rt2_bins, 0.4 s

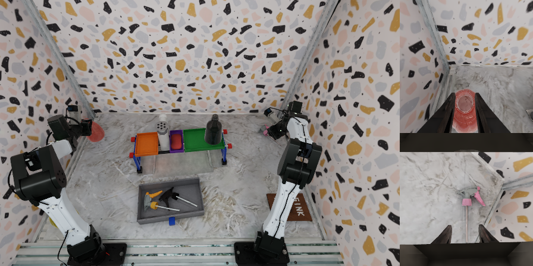R 536 -462 98, 52 6 -85, 52 -81 27, 49. L 540 474 166, 93 0 -36, 0 -100 1, 32. Camera -128 -58 873, 64 -2 -77, -1 -100 1

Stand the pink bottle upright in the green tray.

0 130 127 126 128 129 127 117 128 128 128 128 128 128 215
